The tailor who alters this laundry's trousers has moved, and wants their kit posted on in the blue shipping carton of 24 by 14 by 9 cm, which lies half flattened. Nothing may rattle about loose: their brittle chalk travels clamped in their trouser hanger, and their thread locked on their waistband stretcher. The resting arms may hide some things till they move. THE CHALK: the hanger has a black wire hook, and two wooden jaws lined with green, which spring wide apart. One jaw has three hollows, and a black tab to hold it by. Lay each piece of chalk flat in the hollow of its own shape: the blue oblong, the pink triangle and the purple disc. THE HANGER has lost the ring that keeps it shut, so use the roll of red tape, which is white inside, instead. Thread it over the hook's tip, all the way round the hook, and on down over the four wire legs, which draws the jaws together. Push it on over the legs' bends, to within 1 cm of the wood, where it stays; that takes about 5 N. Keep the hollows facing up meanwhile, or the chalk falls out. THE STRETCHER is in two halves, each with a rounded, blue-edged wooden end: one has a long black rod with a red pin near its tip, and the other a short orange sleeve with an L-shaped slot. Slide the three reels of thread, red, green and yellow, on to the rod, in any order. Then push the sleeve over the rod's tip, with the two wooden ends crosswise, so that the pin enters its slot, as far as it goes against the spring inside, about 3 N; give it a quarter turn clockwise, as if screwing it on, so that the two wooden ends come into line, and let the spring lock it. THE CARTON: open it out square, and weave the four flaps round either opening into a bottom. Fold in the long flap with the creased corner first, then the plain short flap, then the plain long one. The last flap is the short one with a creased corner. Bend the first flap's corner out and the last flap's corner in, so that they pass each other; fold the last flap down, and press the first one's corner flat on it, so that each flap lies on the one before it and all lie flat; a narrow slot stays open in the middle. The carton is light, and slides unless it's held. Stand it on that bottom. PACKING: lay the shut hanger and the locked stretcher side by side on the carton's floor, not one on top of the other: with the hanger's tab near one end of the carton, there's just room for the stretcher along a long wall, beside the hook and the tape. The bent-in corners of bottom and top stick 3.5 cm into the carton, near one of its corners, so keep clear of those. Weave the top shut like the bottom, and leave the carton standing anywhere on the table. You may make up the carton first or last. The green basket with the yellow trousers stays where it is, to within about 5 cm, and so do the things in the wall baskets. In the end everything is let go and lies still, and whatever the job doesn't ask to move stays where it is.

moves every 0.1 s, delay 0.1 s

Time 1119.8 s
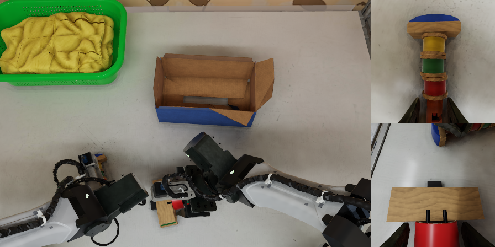C567 R492703287440579489482500598067 L449706292482590539592501538036

hold
hold
hold
hold
L500500500500499500464
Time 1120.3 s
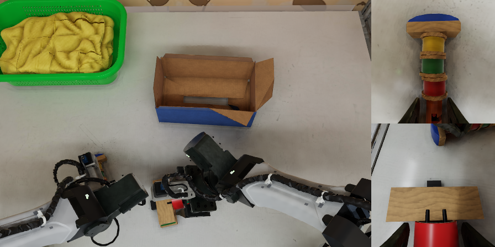C567 R492703287440580490483500598067 L449706293483590540593501538036

L500500500500499500464
L500500500500499501483
L500500500500499501483
L500500500500499501483
L502480503500502501490
L504461505501504501490
L513445514503511502490
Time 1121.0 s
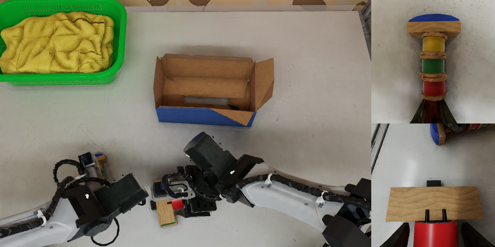C567 R492703287440580490483500598067 L449705293482590539593502538018

L520436521505517503490
L521441524505522506490
L519445525505525509490
L517450526505526510490
L519452527506527510490
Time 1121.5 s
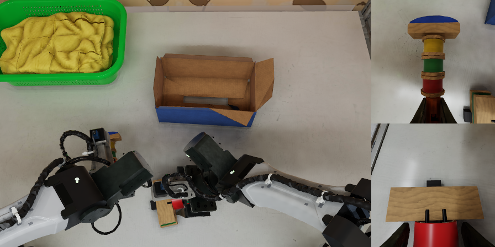C567 R492703287440580490483500598067 L459683301491588546599502514018

L521455528506527510490
L522456528507527509490
L524458528507527508490
L525459528507528507490
L527461528507528507490
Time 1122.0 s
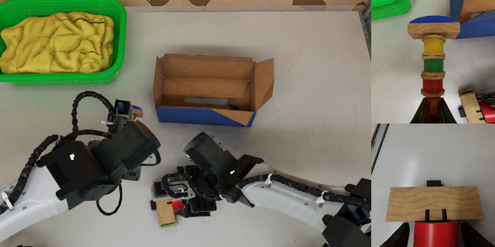C567 R492703287440580490483500598067 L466671310497586552598512486018

L529462528507528506490
L530464528507528505490
L530465529507528505490
L531467529508528504490
L532468529508529503490
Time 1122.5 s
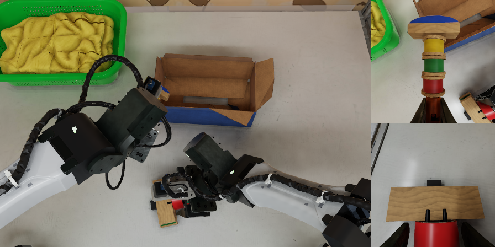C567 R492703287441580490483500598067 L475662319506584554587522456018

L533470529508529503490
L534470531509529502490
L536472531510529501490
L536474530510529500490
L537475531511529500490
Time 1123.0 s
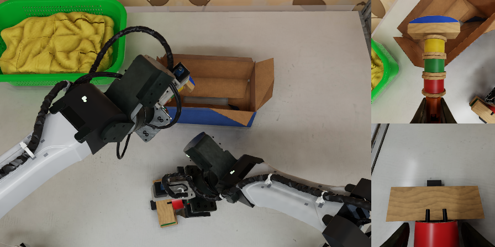C567 R492703287441580490483500598067 L483658328516585551566529431018

L538475532511529499490
L538476532511529499490
L538478532511529498490
L537481531511529498490
L537484530511529499490
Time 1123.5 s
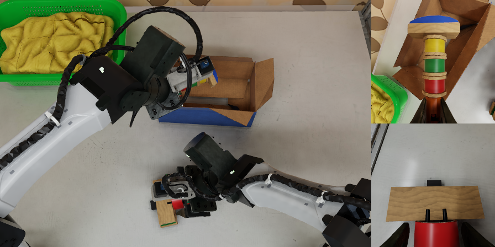C567 R492703287441580490483500598067 L493658338527585546538535414018

L536486528511528498490
L533487525510526498490
L528487520509522497490
L524486517508518497490
L521485513507515496490
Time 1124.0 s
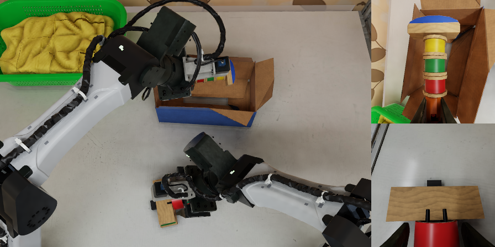C567 R492703287441580490483500598067 L501662347536584540510539409018

L519485511507513496490
L517485510506511495490
L516485511506510495490
L516485511506509495490
L516485511506508495490
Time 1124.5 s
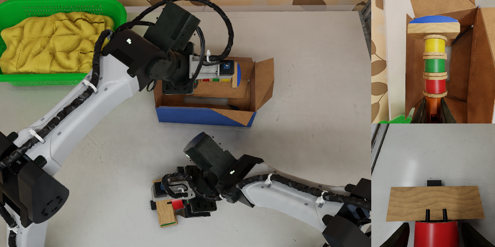C567 R492703287441580490483500598067 L505664350539584537497541409018

L514485509505507495490
L513483508505505494490
L511481506505504494490
L510480506505503493490
L510480506505502493490
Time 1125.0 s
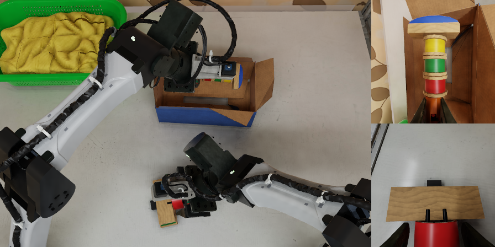C567 R492703287441580490483500598067 L506665351539585536492542409018

L510480506504502493490
L510480506504502493490
L510480506505502493490
L511480506505502493490
L511481506505502493490
L511481506504502493490
L511481506505502493490
L511481506505502493490
L510481506505501493490
L510481506504501493490
L510481506504501493490
L510481506505501493490
L510481506505501493490
L511481506505501493490
L510481506504501493490
L510481506505501493490
L510481506505501493490
L510481506505501493490
L510481506504501493490
L511481506504501493490
L510481506504501493490
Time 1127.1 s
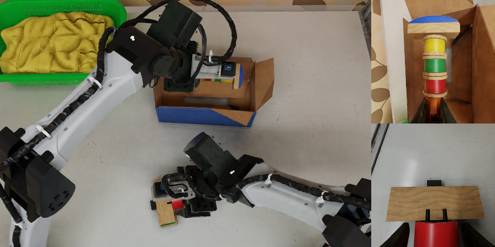C567 R492703287441580490483500598067 L506665351540585535492542409018

L510482506505501494490
L509483506504501494490
L509483506504501494490
L509483506504501494490
L509483506504501494490
L509483506504501494490
L508485506504501495490
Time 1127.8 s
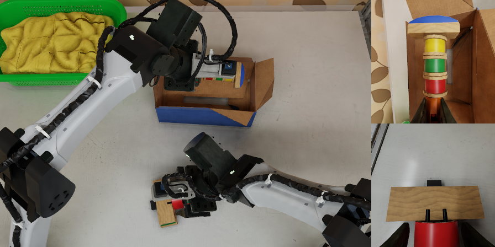C567 R492703287441580490483500598067 L507663351542584536492543410018

L505491504503500496490
L503496503
L501499502
hold
hold
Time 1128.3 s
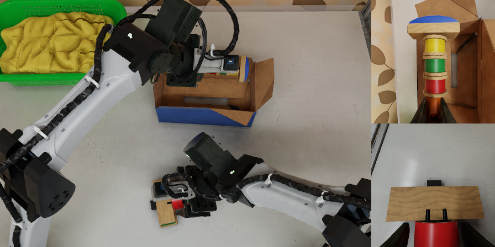C567 R492703287441580490483500598067 L508660352545581538493546411018

hold
L501513502
L503525504500500500490
L504537506
L505537507
L507533510
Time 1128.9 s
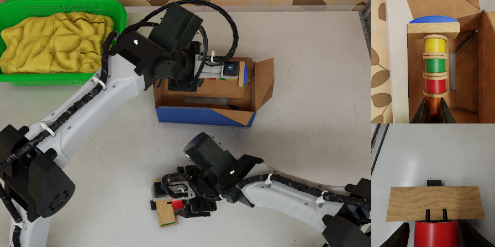C567 R492703287441580490483500598067 L509668353545581537493545411018

L508534511
L508535511
L507536511
L506536510
L506535510
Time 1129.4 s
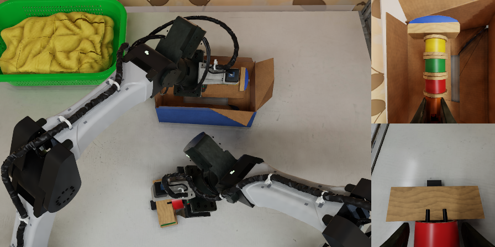C567 R492703287441580490483500598067 L511680357545580538493546411018

L506532509
L506530508
L506528508
L506526508
L506524508
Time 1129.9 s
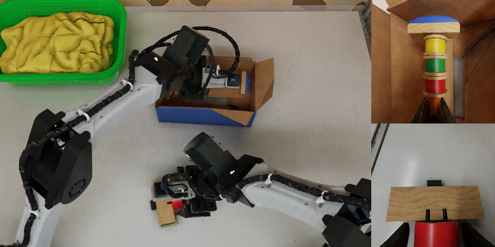C567 R492703287441580490483500598067 L514690360545581538493546411018

L507519509
L507511508
L506506508
L505504506
L504505505
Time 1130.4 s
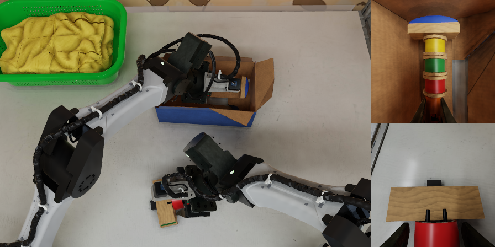C567 R492703287441580490483500598067 L515698362544582537493545411018

L504507505
L503506503
L503508503
L503508503
L502507503
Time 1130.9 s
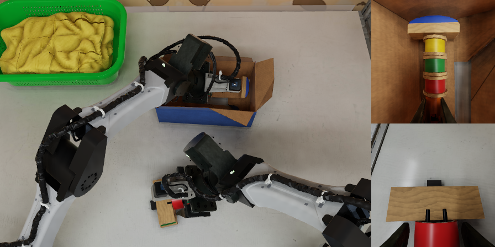C567 R492703287441580490483500598067 L516700363545581538493545411018

L502505502
L502503501
L501503501
L501503501
L501503501
L501503501
L501503501
L501503501
L501503501
L501503501
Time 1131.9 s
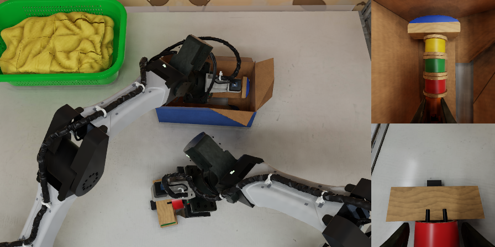C567 R492703287441580490483500598067 L516701363545581538494546411018

L501502501
hold
hold
hold
hold
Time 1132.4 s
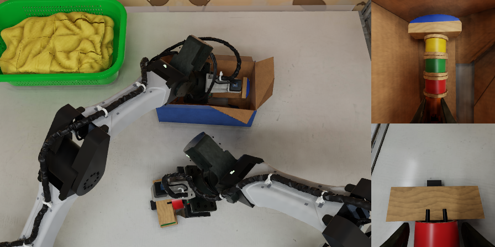C567 R492703287441580490483500598067 L516702364545581538493546411018

hold
R500500499500500500460 L500500499500501500514
R500500500500500500460 L500500499500501500513
R500500500500500500460 L500500499500501500512
R500500500500500500460
R500500500500500500460
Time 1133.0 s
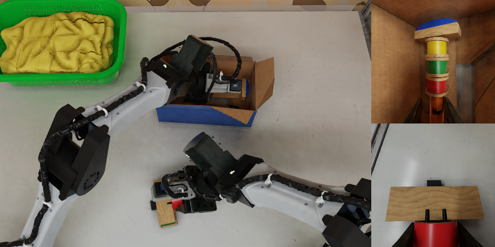C567 R492703287441580490483500598049 L516701364546580538493546412029

hold
L493493496499499501500
L488485493
L482475488
L476466482
L474454478
L474447476
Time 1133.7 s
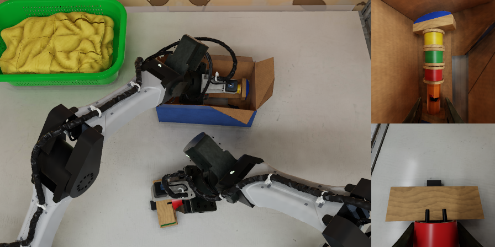C567 R492703287441580490483500598049 L512698362545581538493545411030

L481460480
L483464480
L484467480497499502500
L485472480496499502500
L489460483
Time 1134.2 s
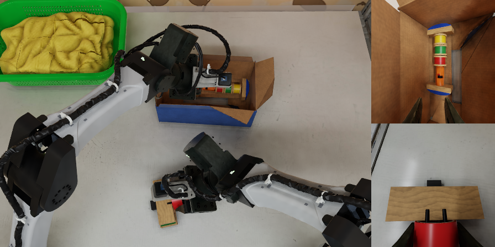C567 R492703287441580490483500598049 L508684358546580539493547412030

L494450486
L497446489
L486448484498497499492
L474456477495495499492
L472468475493494500495
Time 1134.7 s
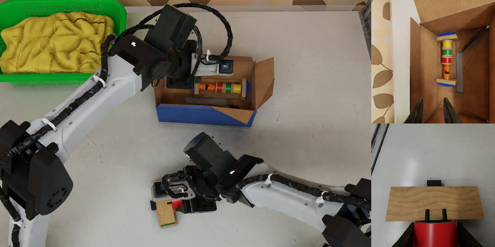C567 R492703287441580490483500598049 L506668356546579540494547412023

L463477476493492498487
L457489475492491498487
L452497473490490498493
R501487501 L453494475492490496500
R501475503 L455492476493490495500
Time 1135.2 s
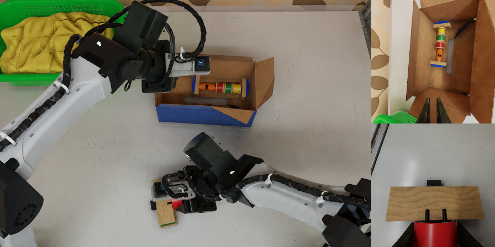C567 R492703287441580489483500598049 L493663350544581538503541409010

R501463504 L457493475493490494500
R501453512502501502490 L458492477494490494491
R503449517502502503490 L458494476494491494491
R506451519502502502490 L459495476494491494500
R509454520500502501490 L459496475493491494500
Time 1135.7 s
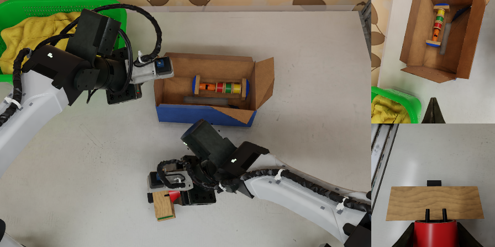C567 R491691290441580490484500599049 L475661344543582538517534408000

R509454518500502502490 L459497475493491494500
R509454518 L459499474492491494500
R509455518499501503490 L473502476492494496500
R508456519498501503490 L488503479493498498500
R507459518498501503490 L498505482494500499500
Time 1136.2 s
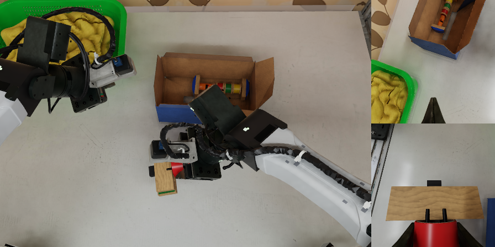C567 R494672302440580496489497599049 L459658340544580541530530409000

R507464519497501502490 L500506483494500499500
R508467520496501502490 L500506484495500499500
R508467522496501502490 L499506485495500500500
R508468525496501503490 L499506485495500500500
R508470526496501503490 L499506485495500500500
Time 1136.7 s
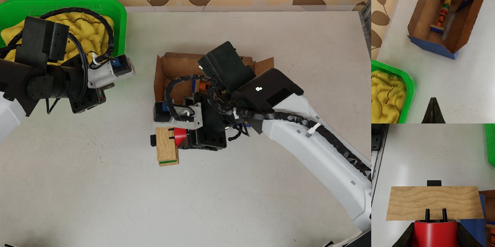C567 R496661313440580499494497600049 L459658340545580540530529409000

R508473525496501503490 L499506485495500500500
R509478528496501504490 L499506485495500500500
R509482530497502504490 L499505485495500500500
R509485531497502504490 L499504487496500500500
R509493532497502504490 L500501491
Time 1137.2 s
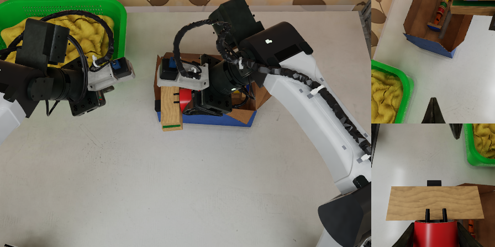C567 R498652328439579502499497600049 L459660338544581538530527408000

R508498532497502505490 L501501493
R507502530497502505490 L501501494
R505500520498501504490 L500501494
R503501516498500505490 L501501494
R502500512499500505490 L501501494
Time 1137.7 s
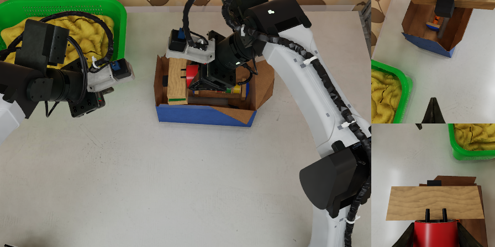C567 R501655342439579503504499600049 L459660337544581538530526408000

R501501512499500505490 L501501494
R502502512500500505490 L500501495
R501500512500500505490 L500501495
R500497511501500506490 L501500496
R499496511502500506490 L501500496
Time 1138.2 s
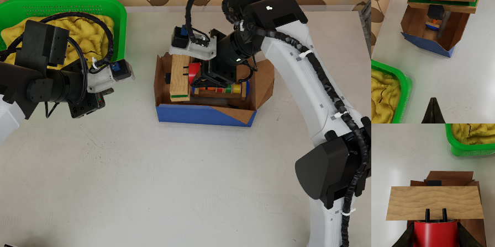C567 R502659346439579503506501600049 L459660337544581537530526408000

R499496510502499506490 L500500496
R499496511502499506490 L500500496
R499497511501499506490 L500500496
R499495509502500505490 L500500497
R499492506502500505490 L500501497
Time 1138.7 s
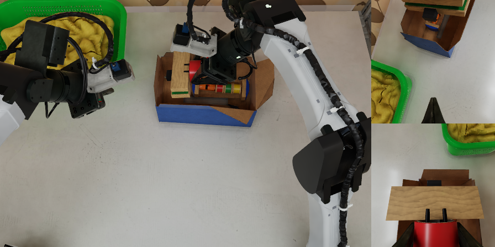C567 R503661349439579503506501600049 L459660337545581537530526408000

R499490503502499505490 L500501497
R499491503502499505490 L500500497
R499490503502499505490 L500500498
R499490503502499505490
R499490503502499505490
R499490503502499505490
R499491503502499505490
R499490503502499505490
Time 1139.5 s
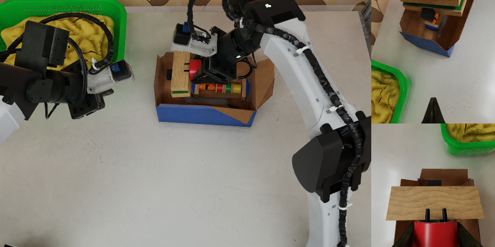C567 R503661349439579503506501600049 L459660336544582537530525408000

R499491503501500505490
R498491502501500505490
R498492502501500504490
R499493502501499504490
R499493502501500504490
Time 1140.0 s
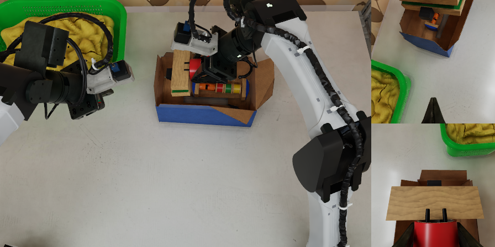C567 R503660350437578503506501600049 L459660336545582537530525408000

R499493502501500504490
R499493501501500503490
R499494501501500503490
R499494501501500503490
R499494501501500503490
R499494501501500503490
R499494501501500503490
R499494501501500503490
R500495500
R501496500
R501497499
R501497498
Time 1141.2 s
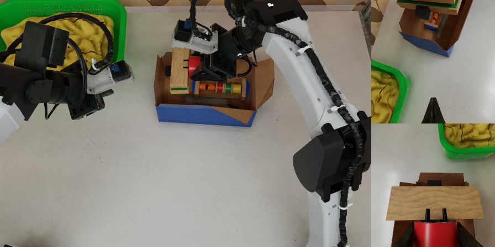C567 R502660351436576504506500600049 L459660336545582537530525408000

R501497498
R500511499499500499490
R500524501499501498490
R500535502499501497490
R499537504500501496490
R497530508503502497490
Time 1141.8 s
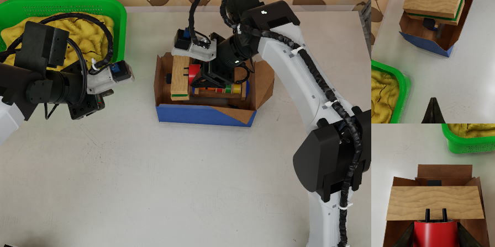C567 R502670350437578501506504600049 L459660336545582537530525408000

R497528511504502498490
R496531510503502497490
R495532509503501497490
R494533508502501497490
R493537505501501497490
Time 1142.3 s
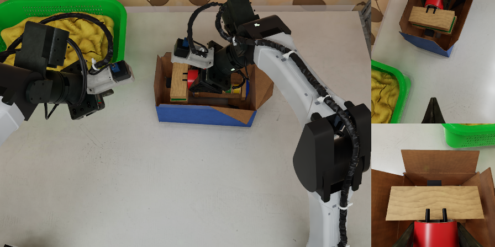C567 R501678353436577504507500600049 L459660336545582537530525408000

R493537502500501497490
R493536501500501496490
R493533502500501497490
R493533502500501497490
R496527501500501497490
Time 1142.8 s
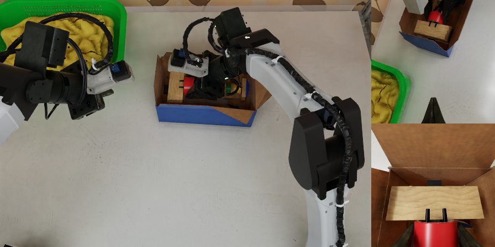C567 R499688354436577504507500600049 L459660336545582537530525408000

R497524500500501496490
R498521499500501496490
R498521499500501496490
R498524497499501496490
R499521497498501496490
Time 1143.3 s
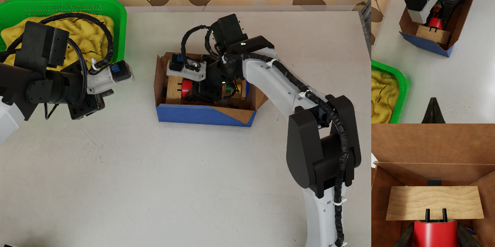C567 R498692354436577505507499600049 L459660336545582537530525408000

R499521497498501496490
R499521497499501496490
R499520497499501496490
R499521497498501496490
R499521497499501496490
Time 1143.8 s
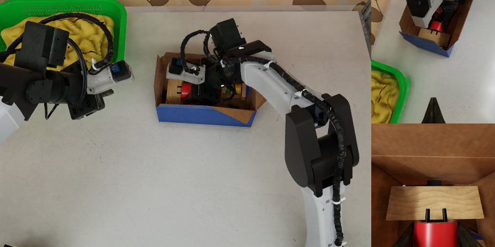C567 R498695354436577505507499600049 L459660336545582537530525408000

R500520497499501496490
R500518496499501496490
R500515497499501496490
R500514497499501496490
R500514496498501496490
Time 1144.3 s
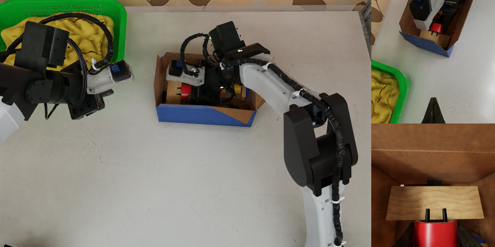C567 R497697354436577506507499600049 L459660336545582537530525408000

R500514496498501496490
R500514496498500496490
R500514496498500496490
R500514496498500496490
R500512496498500496490
R500511496499500496490
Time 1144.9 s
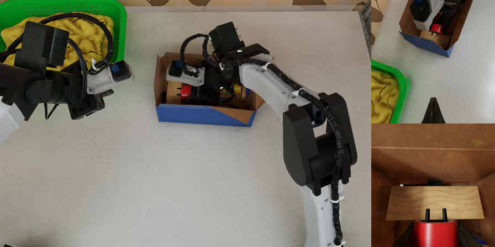C567 R497698354436577505508500600049 L459660336545582537530525408000

R500510496499500496490
R501508497499501497490
R501508497499501497490
R501508497499501497490
R501508497499501497490
R501508497499501497490
R501508497499501497490
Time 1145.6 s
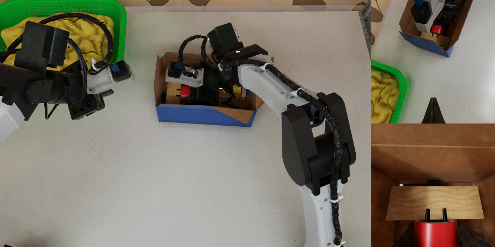C567 R497699354437577505507500600049 L459660336545582537530525408000

R501507498
R501504499
R501503500
R501502500
hold
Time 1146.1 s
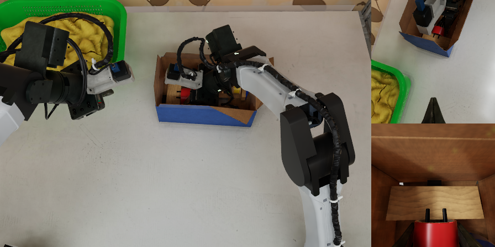C567 R497700354439579505508500600049 L459660336545582537530525408000

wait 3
R501502500500500500514
R500501500500500500514
R500501500500500500513
hold
R501501499
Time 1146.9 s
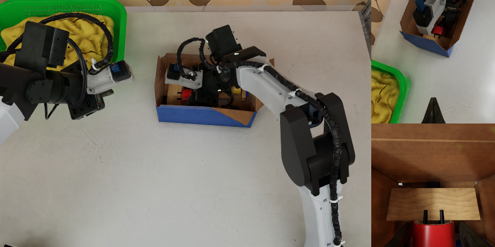C567 R497700354438579506508499600061 L459660336545582537530525408000

R501502498
R508493498
R515485497
R524475496
R529464494
R534452494
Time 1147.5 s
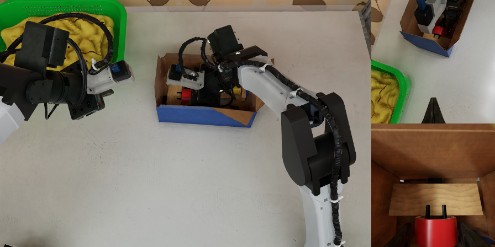C567 R500700353440580504508501600061 L459660336545582537530525408000

R534444493
R524450493
R514448492501497502500
R507445491500497502500
R504446491500498502500
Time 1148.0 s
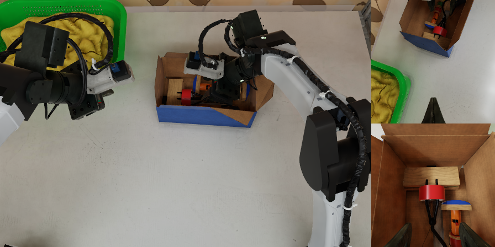C567 R509688353441580506510500600061 L459660336545582537530525408000

R500442490
R497441487
R495440488
R503446486494505503500
R511455484489512505500
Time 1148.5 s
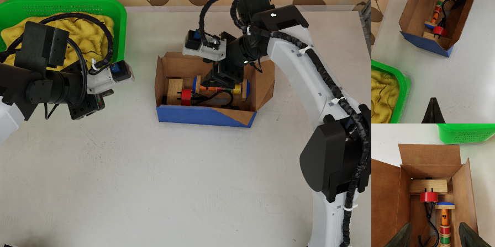C567 R508669355439579509509496599061 L459660336545582537530525408000

R522471484484518506500
R528474487484521507500
R533474490485524508500
R532476491486524508500
R529479492486524509495
